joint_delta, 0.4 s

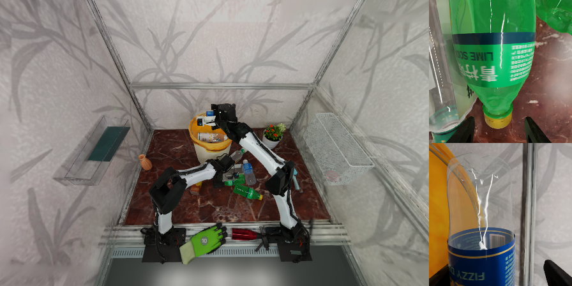R joints 39 126 135 -25 15 -80, 521 64 362, 88 39 -27, 28 2 96, 83. L joints -47 107 72 -43 -4 39, 272 27 50, 20 -12 -97, -98 -10 -19, 49. Camera -122 68 888, 64 -1 -77, -1 -100 1

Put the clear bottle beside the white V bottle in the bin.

R498427416494492521501 L505529468569509505490
